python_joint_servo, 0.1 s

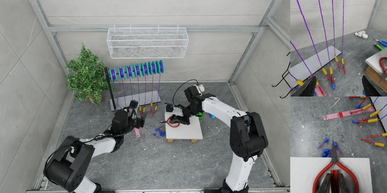R joints 18 110 81 -46 -36 -66, 356 -84 104, 1 62 -78, 100 -1 0, 14. L joints -27 89 34 40 5 1, 385 92 162, 82 -51 -26, -53 -85 1, 79. Camera -120 71 895, 64 -1 -77, -1 -100 0
right.servo_j([0.316, 1.921, 1.410, -0.802, -0.627, -1.159])
right.gripper.move(0.014)
left.servo_j([-0.474, 1.558, 0.597, 0.703, 0.081, 0.017])
left.gripper.move(0.079)

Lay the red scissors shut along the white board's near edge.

right.servo_j([0.276, 1.822, 1.312, -0.827, -0.627, -1.183])
right.gripper.move(0.000)
left.gripper.move(0.080)
